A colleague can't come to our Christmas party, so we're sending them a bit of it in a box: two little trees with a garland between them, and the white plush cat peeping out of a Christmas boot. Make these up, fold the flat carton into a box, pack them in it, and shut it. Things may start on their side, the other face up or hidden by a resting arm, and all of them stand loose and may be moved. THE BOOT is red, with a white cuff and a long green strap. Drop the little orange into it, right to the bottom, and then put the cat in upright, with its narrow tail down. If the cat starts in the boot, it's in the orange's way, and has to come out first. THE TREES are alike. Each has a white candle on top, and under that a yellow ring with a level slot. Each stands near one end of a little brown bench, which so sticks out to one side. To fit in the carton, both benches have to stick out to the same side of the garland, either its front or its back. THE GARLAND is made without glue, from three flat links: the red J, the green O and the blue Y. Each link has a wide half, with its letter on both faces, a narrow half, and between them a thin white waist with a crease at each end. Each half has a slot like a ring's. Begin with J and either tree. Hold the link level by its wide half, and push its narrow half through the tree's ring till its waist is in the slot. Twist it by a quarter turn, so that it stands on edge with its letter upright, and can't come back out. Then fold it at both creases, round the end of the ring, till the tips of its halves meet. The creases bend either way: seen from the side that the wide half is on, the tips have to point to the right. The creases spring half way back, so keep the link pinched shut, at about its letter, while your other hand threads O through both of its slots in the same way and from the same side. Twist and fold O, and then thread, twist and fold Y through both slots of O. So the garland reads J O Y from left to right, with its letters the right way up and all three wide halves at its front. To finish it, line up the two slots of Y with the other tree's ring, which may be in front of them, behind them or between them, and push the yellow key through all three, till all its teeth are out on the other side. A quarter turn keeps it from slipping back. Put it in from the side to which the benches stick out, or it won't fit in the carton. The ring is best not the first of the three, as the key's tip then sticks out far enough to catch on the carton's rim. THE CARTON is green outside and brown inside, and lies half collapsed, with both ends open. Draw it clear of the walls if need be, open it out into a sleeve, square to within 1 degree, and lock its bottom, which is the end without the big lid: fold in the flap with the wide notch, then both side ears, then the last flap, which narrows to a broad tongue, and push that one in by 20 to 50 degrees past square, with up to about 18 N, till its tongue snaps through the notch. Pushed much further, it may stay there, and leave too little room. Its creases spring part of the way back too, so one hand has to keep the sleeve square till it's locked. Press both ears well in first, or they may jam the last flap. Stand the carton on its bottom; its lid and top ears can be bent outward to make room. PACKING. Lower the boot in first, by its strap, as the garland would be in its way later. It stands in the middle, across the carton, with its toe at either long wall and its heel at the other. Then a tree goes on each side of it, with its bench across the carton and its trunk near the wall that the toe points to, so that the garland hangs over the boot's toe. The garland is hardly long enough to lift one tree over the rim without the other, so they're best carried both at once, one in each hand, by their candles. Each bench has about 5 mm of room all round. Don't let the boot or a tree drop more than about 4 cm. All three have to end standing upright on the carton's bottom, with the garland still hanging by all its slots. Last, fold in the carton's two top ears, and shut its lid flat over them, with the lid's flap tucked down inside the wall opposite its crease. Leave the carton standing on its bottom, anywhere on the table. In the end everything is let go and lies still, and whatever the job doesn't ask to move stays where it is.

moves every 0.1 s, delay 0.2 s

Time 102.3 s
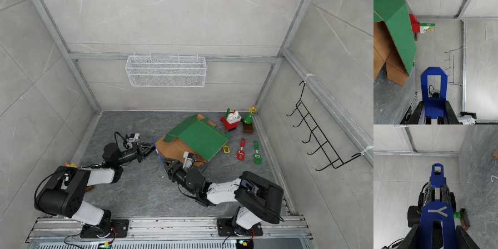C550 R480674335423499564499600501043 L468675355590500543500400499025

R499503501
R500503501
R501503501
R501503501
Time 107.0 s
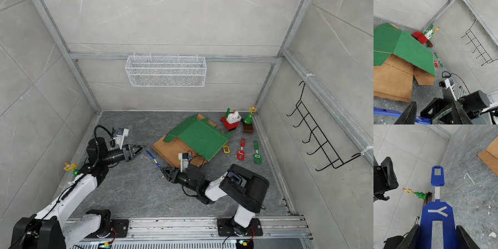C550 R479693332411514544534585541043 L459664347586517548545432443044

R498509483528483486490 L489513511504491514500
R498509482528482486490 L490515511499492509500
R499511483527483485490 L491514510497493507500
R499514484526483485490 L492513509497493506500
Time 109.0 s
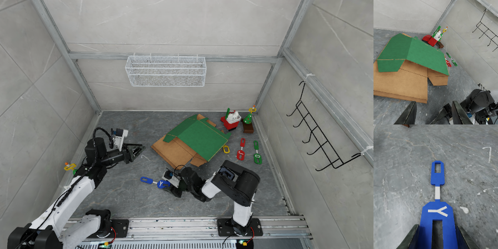C550 R480718322415549519525505597043 L457664347582521553555444438044

R495503495505496502490 L492510509497494505500
R496505495505496502490 L492510509497494505500
R498504494504496501490 L492510509497493504500
R499504493503496500490 L493510509496494504500
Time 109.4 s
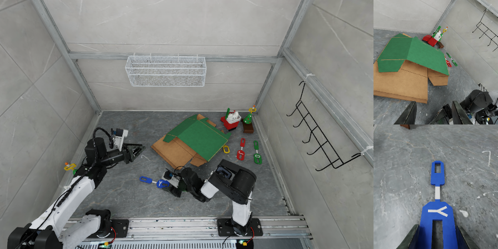C550 R479719323413546520524503597043 L457664347582521553555445437044

R500504492502496499490 L493510509496493504500
R500504492502496499490 L492510509496493504500
R501504492502496499490 L492510509496493504500
R501504492502496498490 L492510509496493504500
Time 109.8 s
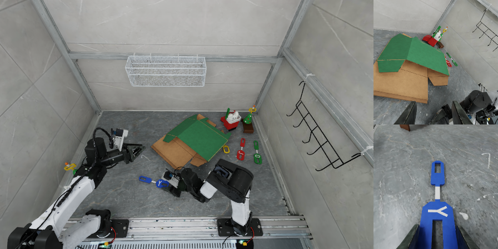C550 R478719323413545520524502597043 L457664347582521553555445437044

R501504492502496498490 L492510509496493504500
R501504492502496498522 L492510509496493504500
R501504492502496498522 L493509508497494504500
R501503493502496499518 L495507507498496503500
R500501493502496500500 L497505505499497502500
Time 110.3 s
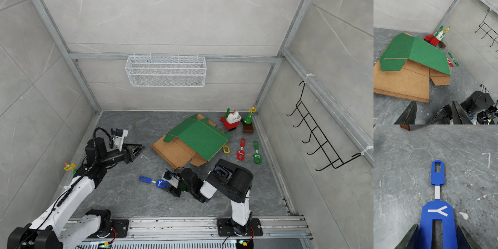C550 R478720323413546520524502597063 L456666348580524555558444440044

R500501494502497500500 L498504504
R500501494502497500500 L498503504
R500501494501497500500 L498503503
R500501494501497500500 L498503503
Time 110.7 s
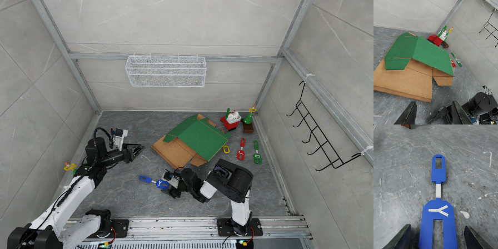C550 R478720323413546520523501597063 L456666348579525557559445441044

R500501494 L499503503
R500501494501497500500 L499503503
R500501494501497500500 L499503503
R500501494501497500500 L498503503
R500501494501497500500 L498503503
R500501494501497500500 L499502502
R500501494 L499502502
R500500494 L499502502
R500500495 L499502502
R500500496 L500502502
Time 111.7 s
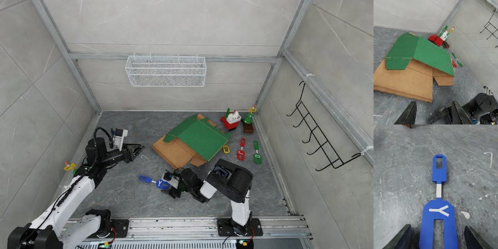C550 R478720322413546519522500598063 L456666349578525557560445442044

R501500497 L499502502
R501500497 L499502502
R501500497 L499502502
R500500497 L500502502
R501500497 L499502502
R501500497 L499502502
R500500498 L499502502
R500500498 L499502502
R500500498 L499502502
L500502501
R500500498 L500501501
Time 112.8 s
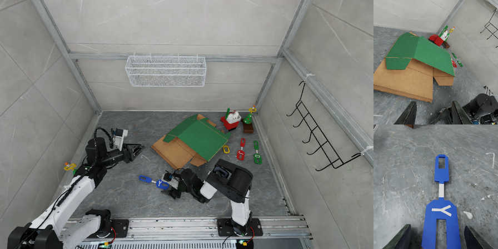C550 R478720322413546519521500598063 L455667349578525557560445442044

R500500498
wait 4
R508487499
R515474498
R518466498
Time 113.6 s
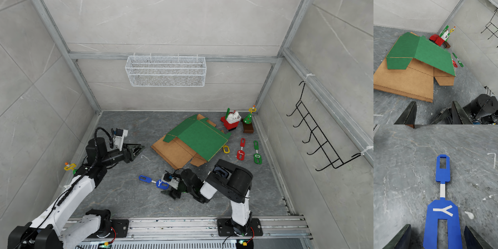C550 R479720321413546518520500598063 L455667349578526557560445442044

R521460507501503502500
R526466514501506501500
R531475515500506499500
R533479517499507499500
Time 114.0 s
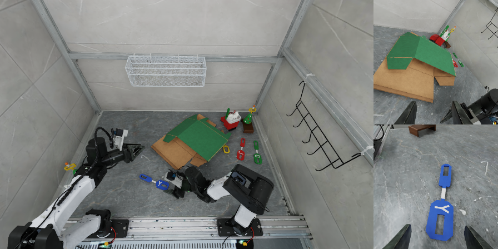C550 R485709321413545519521500598063 L455667349578526557561445442044

R534479519499507499500
R536479521499507500500
R527484515500505500500
R527484514500505500500 L507504499502500504500
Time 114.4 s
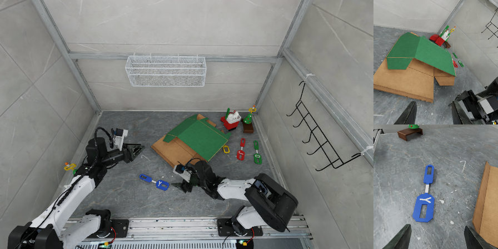C550 R496702327415545527530500595063 L455667349578526557561445442044

R528482515500505500500 L514507498505500508500
R533476520501506501500 L520511497507500511500
R527475518502505502500 L515510499506498509500
R523474517502504502500 L511511501506497509500
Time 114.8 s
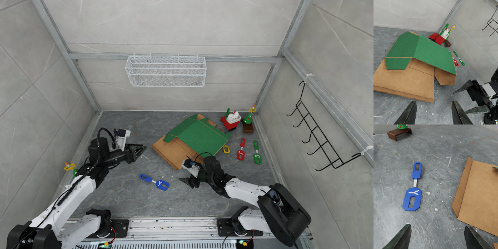C550 R506699332418547532537501593063 L460668348578528556562450439044

R523472518502504502500 L510513501507496509500
R527469521503505502500 L513514500508497510500
R529467523504506502500 L514516500508497511500
R530468522504506502500 L515518501509496512500
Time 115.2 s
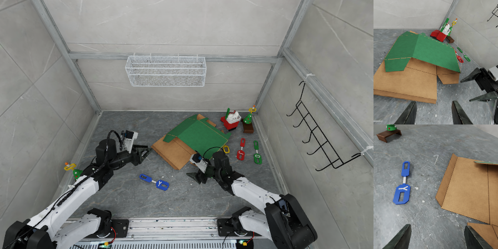C550 R515695337420547537543502590063 L465670347575531558566460436044

R532469522504506502500 L517520501510495513500
R533469522504506502500 L518520501510495514500
R534469522504505502500 L516519502511495514500
R534468522504505502500 L515517504511494514500
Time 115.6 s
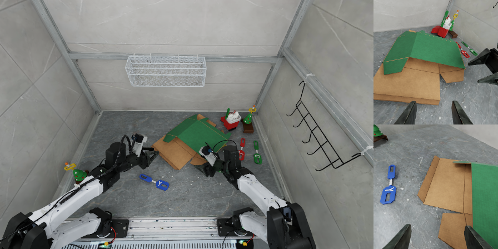C550 R526690344424547545552502586063 L473674346571536560570474433044

R535470522504505501500 L515516504512494513500
R523477515503503501500 L508512504509495509500
R523479515503503501470 L508510504510495509500
R527478517503504501470 L510509503510495509500
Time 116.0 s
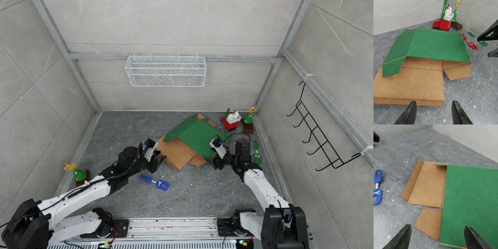C550 R537684351428545552559501581063 L480679345566541563572489432044

R535473523503506501484 L516513501511496511500
R528475520504505501500 L512510501509496509500
R527475518504505501466 L510506504510495508500
R529477518503505501466 L512503505511495508500
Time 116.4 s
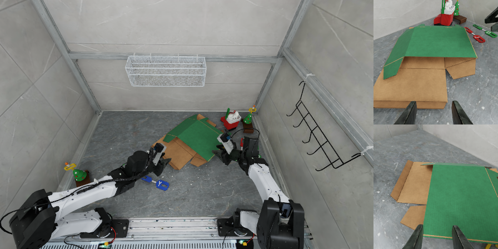C550 R546680357431545556564501577034 L485684344560543567573503432044

R536473522503507501486 L518504503512496509500
R529475519504505501500 L514501504510496507500
R515481510503502500500 L518501504512496509500
R505486503 L523503504515496511500
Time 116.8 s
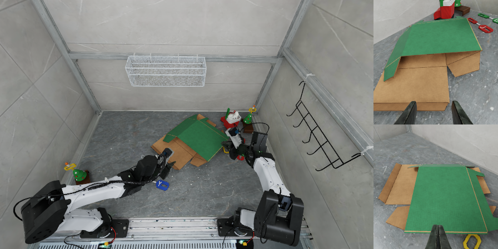C550 R556676363435545562569501572000 L491688343555545570573516433044

R502487502 L532508502517496515500
R502486503503500501500 L532512501517495517500
R502486504504500501500 L530509503518494517500
R503486504504500500500 L529507504519494516500
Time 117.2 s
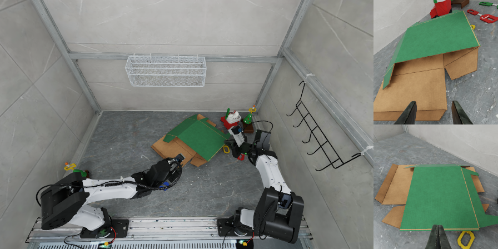C550 R556676363435545561569502572000 L501694342548545575567536435044

R503486504504500500500 L528508503519494517495
R503486504504500500500 L528510502518494518495
R503486504504500500500 L516505502513495512500
R502486504504500500500 L513504502512495511500
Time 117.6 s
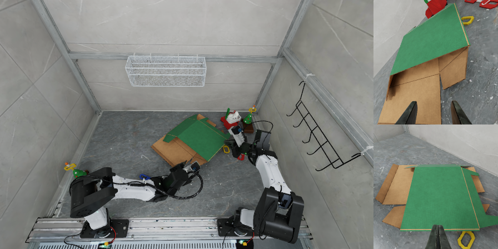C550 R556676363435545561569502572000 L515699341538540583557560444040

R502486504504500500500 L511504502512495510500
R503486504504500500500 L516506502512495510500
R503486504504501500500 L511507499508497508500
R503486504504501500500 L507505499507497507500
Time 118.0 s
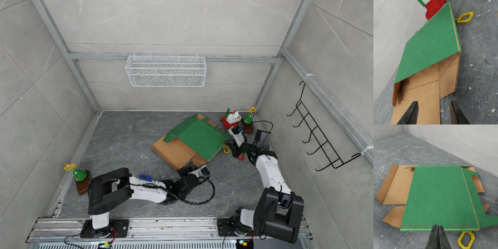C550 R556676363435545561569502572000 L520701342533536587551571452040

R503486504503500500500 L505503501506497505500
R503486504504501500500 L507504500506497505500
R503486504503501500500 L506507499505497505500
R503486505504501500500 L505507498505497505500
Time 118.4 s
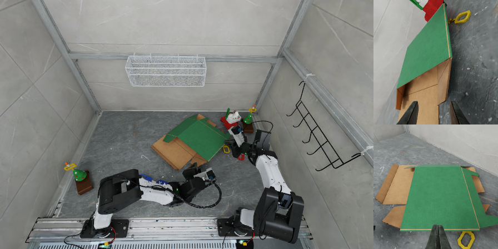C550 R556676362435545561569502573000 L524702341530533590546578456040

R503486505504501500500 L505506499505497504500
R503486505504501500500 L504506499505498504500
R504486505504501500500 L503506499504498503500
R503486505504501500500 L501504499503498502500
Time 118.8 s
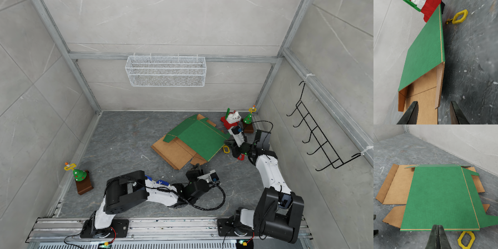C550 R556676362435545561569502573000 L526704341528531591542581459040

R503486505504500500500 L500502499
R503487504504500500500 L499502499
R503487504504500500500 L498503499
R502489503503500501500 L498503499
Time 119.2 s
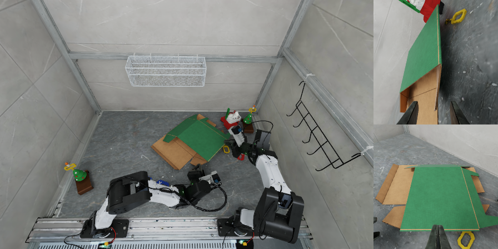C550 R556676363435545561569502573000 L527704341527530592540583461040

R502489504503500500500 L498503499
R502489504 L498503499
R502489504 L498503499
R502489504 L498504499
R503490503 L498503499
R502491503 L498504499
R501495501 L498504499
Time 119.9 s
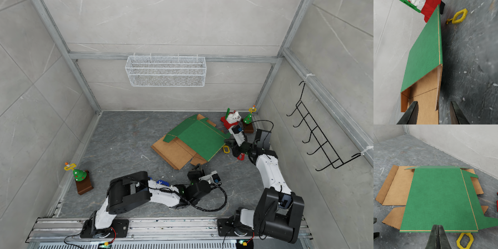C550 R556674363434544561569500573000 L527704341526530592540583462040

R501497500 L498504499
R501497500 L498504499
R501497500 L498504499
R501497500 L498504499
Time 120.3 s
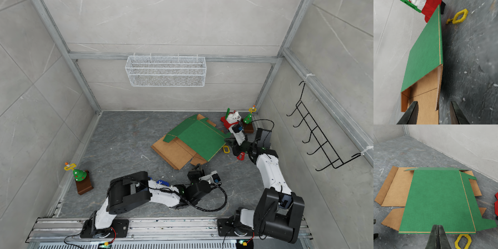C550 R556674364434544562569500573000 L527704341526529592540583462040

R501497500 L498503499
R501497500 L498502499
R501497500 L499502499
L499503500
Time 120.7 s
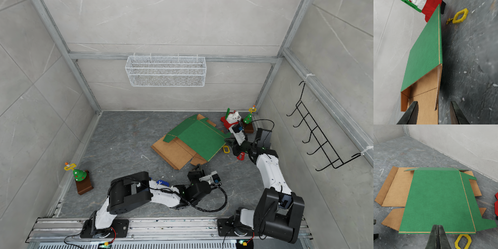C550 R556673364434543562569500573000 L527704341526529592541583463040

L499503500
L498502500
L499502500
hold
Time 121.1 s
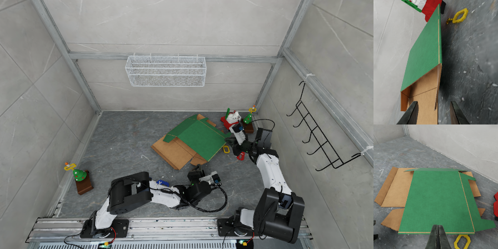C550 R557673364434543562569500573000 L527704341526529592541583463040

L499501500
L501504508499500500492
L504507517498501500492
L504507516498501500495
L506505519497502500495
L507501520498503500495
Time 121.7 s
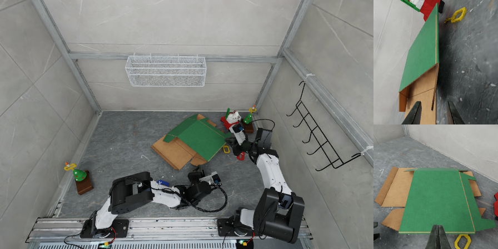C550 R557673364434543562569500573000 L527707342525530592540583462032

L509501519498503500500
L507502514498503501500
L506503512498503501495
L506502511498503501495
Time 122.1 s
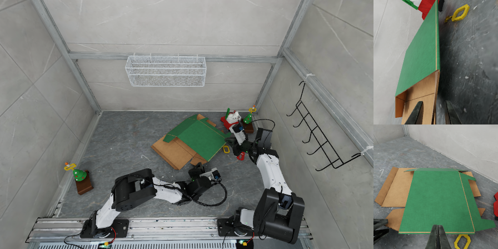C550 R557673364434543562569500573000 L528708347526531592541582461028

L506502513498503501500
L505502514498503502500
L505503513498503502500
L505503513498503502500
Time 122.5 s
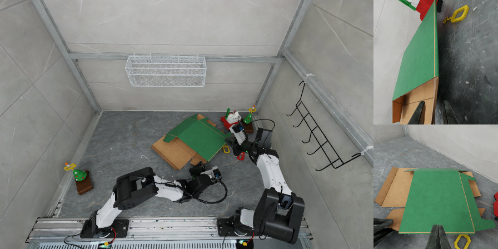C550 R557673364434543562569500573000 L529708350527532591540582459023

L504503509498502502500
L502502507499502502500
L501502505
L501502505
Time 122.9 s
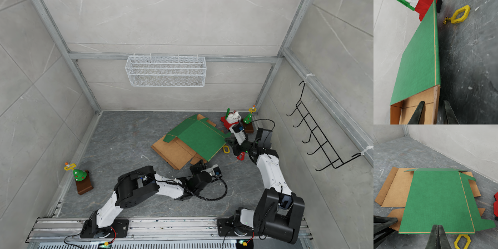C550 R557673364434543562569500573000 L530709352528532590540582459023

L501502505
L501501505
L501500505
L501500505
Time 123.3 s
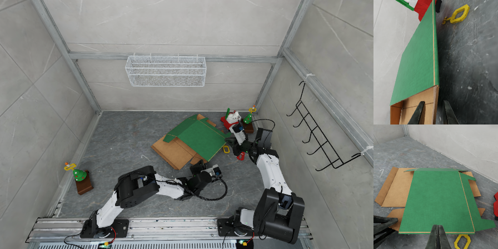C550 R557673364434543562569500573000 L530709352528533590539582458023

L501500505
L501500505
L501500504
L501500503
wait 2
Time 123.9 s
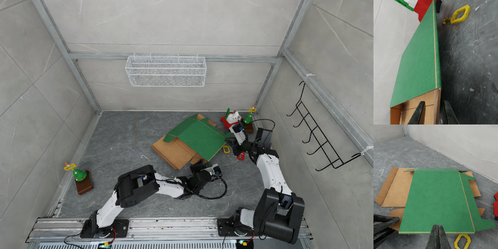C550 R557673364434543562569500573000 L530709353529533590539582458023

hold
hold
hold
hold
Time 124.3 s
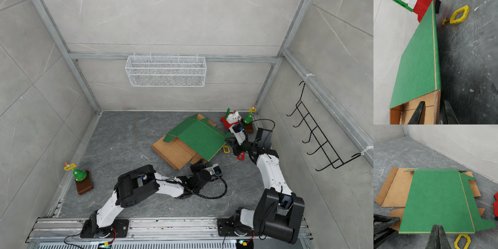C550 R557673364434543562569500573000 L531709353529533590538582457023

hold
L499502503501500501500
L498503505502500502500
L499504508502500502500
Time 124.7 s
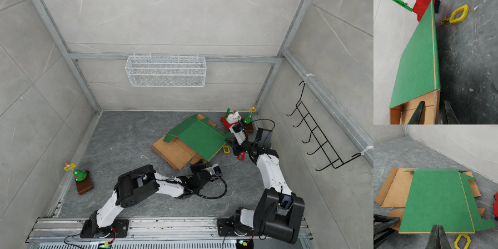C550 R557673364434543562569500573000 L530709353529534590538582457023

L501502509503500501500
L503499509
L505497509
L505495507502500497500
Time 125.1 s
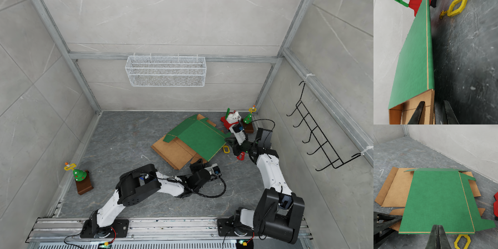C550 R557673364434543562569500573000 L529712355527534590534584458023

L506496507501500497500
L506497507
L505498506
L503499504
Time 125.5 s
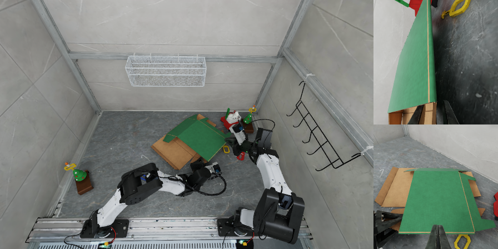C550 R557673364434543562569500573000 L531712358527533590535584459023

L501498501
L502497500
L502497500
L502496500
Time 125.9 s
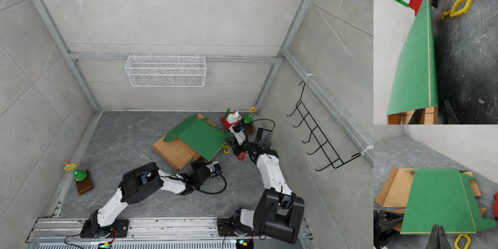C550 R557673364434543562569500573000 L531712359527533590535584459023

L502497500
L502496500
L502497500
L502496500
L502496500
L502497500
L502497500
L502497500
L502496500
L502497500
L502497500
L502497500
L502497500
L502497500
L502497500
L502497500
L501497500
L501497500
L500498500
hold
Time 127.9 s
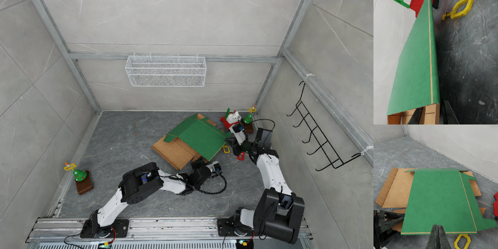C550 R557673364434543562569500573000 L531712359527533590535584459023

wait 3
L500499496
L500498493
L501497490501499501500
L500497489
L499497490501497501500
L500498492
L500499497
L500500502
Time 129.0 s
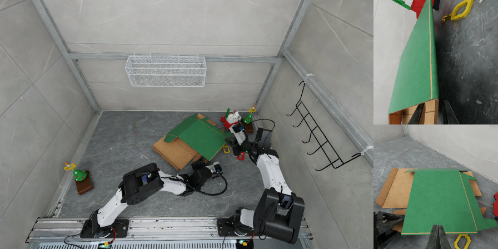C550 R557673364434543562569500573000 L532711357527532591535585460023

L500503503
L499506504
L500507504
L499507504
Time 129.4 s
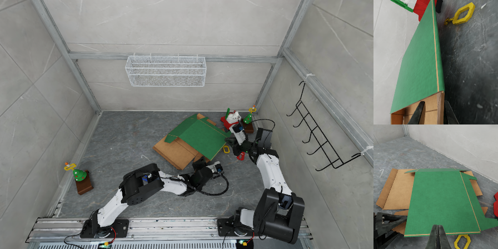C550 R557673364434543562569500573000 L533710358527531591537584461023

L498506504
L497506503
L497505502
L497505501
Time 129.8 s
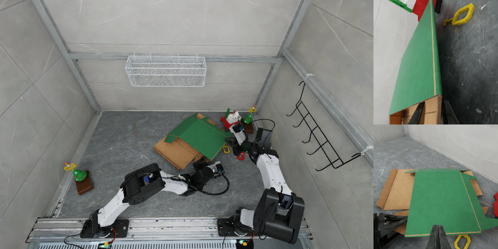C550 R557673364434543562569500573000 L534711358527531591537584461023

L497505501
L497505501
L497505501
L497505501
L497505501
L497505501
L497504501
L498503500
L499502500
